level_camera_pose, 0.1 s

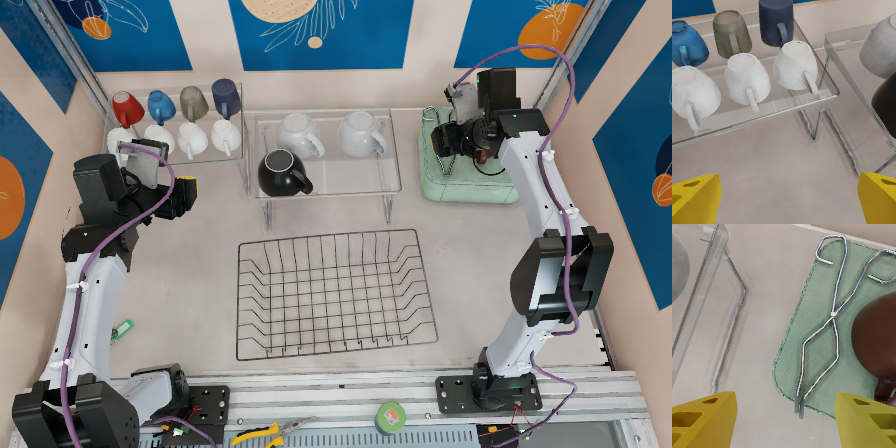R 239 734 618, -20 79 58, 95 1 32, 50. L -308 703 495, 20 51 84, 97 -1 -23, 70. Camera 964, 0 87 49, 100 0 0
R560683404480579558595501532050 L423676374520551584597499477070

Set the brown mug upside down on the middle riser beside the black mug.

R579688401502578563600500497056
